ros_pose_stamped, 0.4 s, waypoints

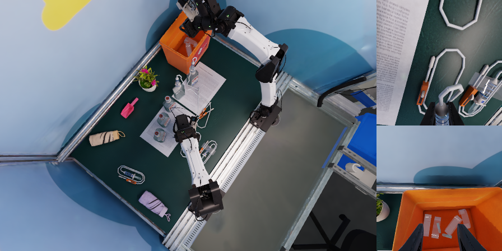R 584 -298 299, 80 0 -60, 1 -100 1, 40. L 246 95 72, -9 -11 -99, -90 -41 12, 17. Camera 211 167 941, 11 -14 -98, -80 -60 0
right_pose: {position: {x: 0.5836, y: -0.2976, z: 0.2985}, orientation: {x: 0.895, y: 0.005, z: 0.445, w: 0.002}}
right_gripper: {position: 0.0397}
left_pose: {position: {x: 0.2459, y: 0.0949, z: 0.0724}, orientation: {x: 0.839, y: -0.539, z: -0.009, w: 0.068}}
left_gripper: {position: 0.0172}

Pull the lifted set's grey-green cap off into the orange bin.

right_pose: {position: {x: 0.5761, y: -0.2932, z: 0.3005}, orientation: {x: 0.890, y: 0.008, z: 0.456, w: -0.003}}
right_gripper: {position: 0.0396}
left_pose: {position: {x: 0.2612, y: 0.0797, z: 0.1242}, orientation: {x: 0.899, y: -0.398, z: 0.026, w: 0.181}}
left_gripper: {position: 0.0000}
